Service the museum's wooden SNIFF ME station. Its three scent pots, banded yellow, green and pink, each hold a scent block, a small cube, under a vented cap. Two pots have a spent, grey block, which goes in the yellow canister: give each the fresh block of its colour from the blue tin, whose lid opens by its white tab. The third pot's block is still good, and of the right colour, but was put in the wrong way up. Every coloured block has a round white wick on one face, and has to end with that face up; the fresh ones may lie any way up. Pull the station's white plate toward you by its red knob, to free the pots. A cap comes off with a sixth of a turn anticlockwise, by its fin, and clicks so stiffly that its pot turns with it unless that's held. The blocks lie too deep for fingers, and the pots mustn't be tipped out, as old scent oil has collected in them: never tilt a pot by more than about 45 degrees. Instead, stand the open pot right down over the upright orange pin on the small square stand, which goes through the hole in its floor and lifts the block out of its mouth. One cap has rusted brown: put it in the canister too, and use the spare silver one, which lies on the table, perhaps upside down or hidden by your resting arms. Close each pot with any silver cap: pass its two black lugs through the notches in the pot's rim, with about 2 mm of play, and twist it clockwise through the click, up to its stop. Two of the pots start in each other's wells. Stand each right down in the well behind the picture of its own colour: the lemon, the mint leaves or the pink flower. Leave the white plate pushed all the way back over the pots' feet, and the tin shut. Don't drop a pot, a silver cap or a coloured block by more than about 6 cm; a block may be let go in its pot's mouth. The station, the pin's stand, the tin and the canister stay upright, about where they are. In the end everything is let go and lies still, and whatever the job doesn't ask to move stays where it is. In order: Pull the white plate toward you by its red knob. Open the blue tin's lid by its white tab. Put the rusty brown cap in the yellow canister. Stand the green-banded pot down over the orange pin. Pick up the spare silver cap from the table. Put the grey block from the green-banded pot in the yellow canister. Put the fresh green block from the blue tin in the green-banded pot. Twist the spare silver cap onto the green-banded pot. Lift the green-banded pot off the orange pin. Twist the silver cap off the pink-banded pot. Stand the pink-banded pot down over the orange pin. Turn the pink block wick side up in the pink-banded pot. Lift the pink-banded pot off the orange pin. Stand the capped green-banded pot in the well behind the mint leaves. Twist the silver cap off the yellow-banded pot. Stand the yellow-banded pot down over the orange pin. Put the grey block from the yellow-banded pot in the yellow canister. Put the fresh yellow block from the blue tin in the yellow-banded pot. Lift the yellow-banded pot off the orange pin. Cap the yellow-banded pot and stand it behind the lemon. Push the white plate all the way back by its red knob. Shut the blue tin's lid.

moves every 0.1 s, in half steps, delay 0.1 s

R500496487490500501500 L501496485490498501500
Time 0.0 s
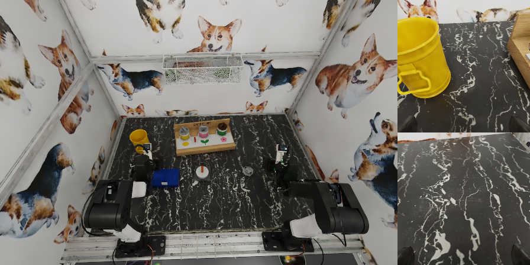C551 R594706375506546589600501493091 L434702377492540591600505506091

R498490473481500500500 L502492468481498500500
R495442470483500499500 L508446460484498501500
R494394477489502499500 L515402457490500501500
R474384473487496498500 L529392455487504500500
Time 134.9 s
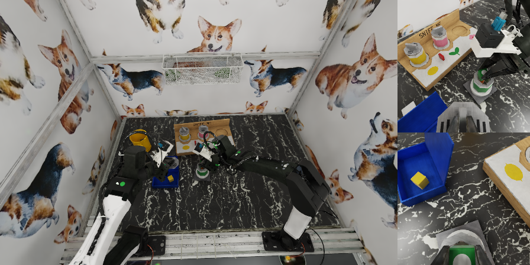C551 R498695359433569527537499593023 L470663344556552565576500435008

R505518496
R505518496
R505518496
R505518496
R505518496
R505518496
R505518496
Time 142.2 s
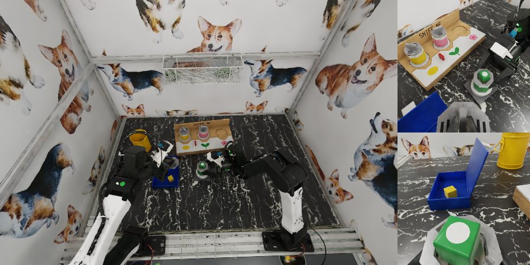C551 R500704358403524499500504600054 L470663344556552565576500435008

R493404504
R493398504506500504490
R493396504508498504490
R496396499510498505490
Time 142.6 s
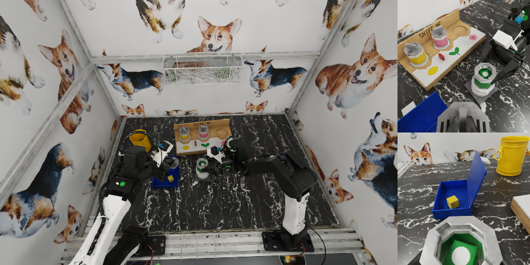C551 R499695358403524499500505600054 L470663344556552565576500435008

R496394495513496508490
R499416471515492508490
R502434453515488508490
R503464457511490507490
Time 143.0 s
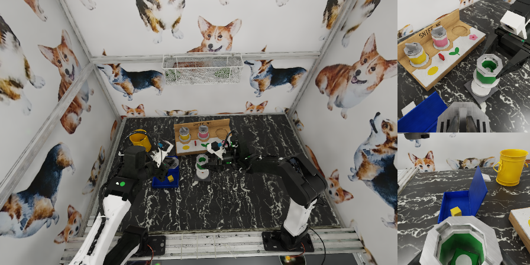C551 R499685355403522497498503600054 L470663344556552565576500435008

R506492467508492504490
R503496484508494504490
R500484494510496505490
R497476499513496506490
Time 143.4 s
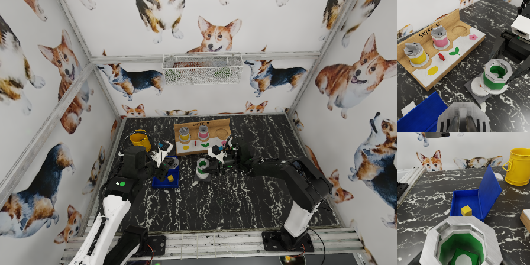C551 R500687351403523495496505600054 L470663344556552565576500435008

R497476499513496506490
R497476499513496506490
R497476499513496506490
R498476501513498506490
R498476501513498506490
R498478501510498505490
R497480499510498505490
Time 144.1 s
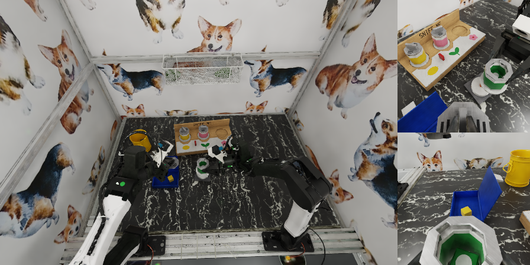C551 R500687351403523495495504600054 L470663344556552565576500435008

R497480499508498506490
R497480499508498506490
R497480499508498506490
R499482498508498504490
R499482498508498504490
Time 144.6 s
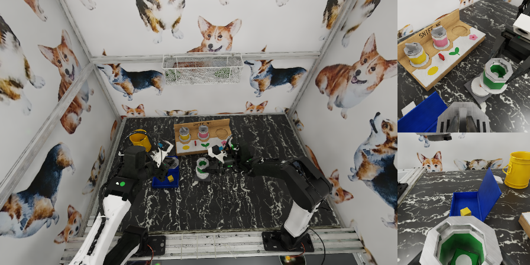C551 R500686351403522495495503600054 L470663344556552565576500435008

R499482498508498504490
R499484498508498504490
R499482498508498504490
R499482498508498504490
R499484498508498504490
R499484498508498504490
R499482498508498504490
R499482498508498504490
R499484498508498504490
R499484498506498504490
R499484498506498504490
R499484498506498504490
R500484500508498504490
R500484500508498504490
R500484500505500503490
R500484500505500503490
R500484500505500503490 L516494516500492500493
R500484500505500503490 L530486532502482499493
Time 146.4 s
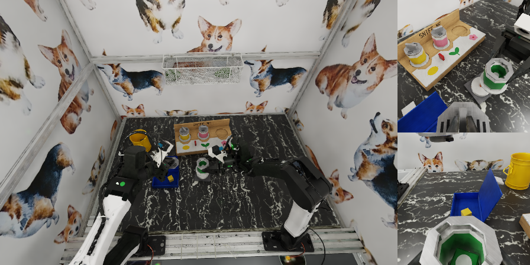C551 R500686351403522494494502600054 L471663344556552565576500435008

R500484500505500503490 L574476541502488499493
R500486500505500503490 L603460546506492498493
R500486500505500503490 L599458546509494495493
R500486500505500503490 L579468544511490494493
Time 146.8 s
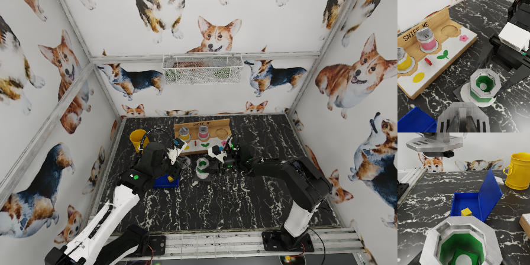C551 R500686351403522494494502600054 L488664347558556560572499431008

R500486500505500503490 L550486538510486492493
R500486500505500503490 L540494533510486492493
R500488500 L536502528510490492493
R501492502 L535514524509490495493
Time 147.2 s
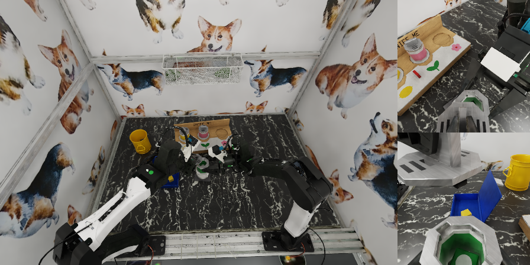C551 R500685351402521494494501600054 L496665350557554562574499432008

R498496501 L533532517504494499493
L531544511500496500493
L518530511
L506512511502494499493
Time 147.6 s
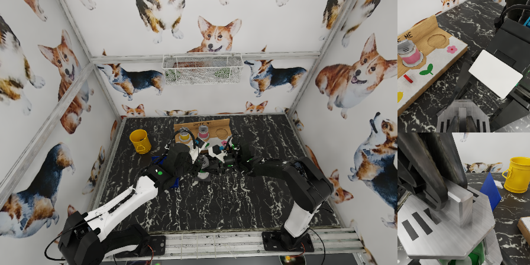C551 R500684351402521494494500600054 L501670350557554562573500432008

L499498511503494497493
L499496509503494497493
L501496508503494497493
L498498507
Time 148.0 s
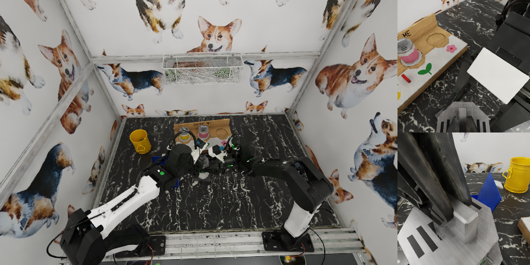C551 R500684351402521494494500600054 L502671351557554562574500433008

L498500507
L498500507
L497500505
L497502505
L497502505
L497502505
L497502505
L497502505
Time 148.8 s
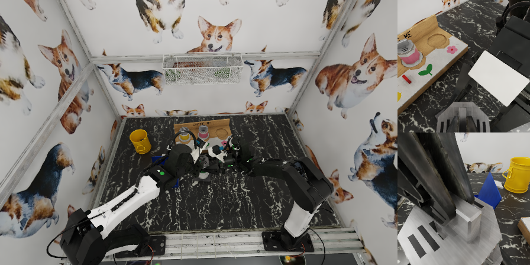C551 R500684351402521494494500600054 L502670351557553563574500433008

L499502504
hold
hold
hold
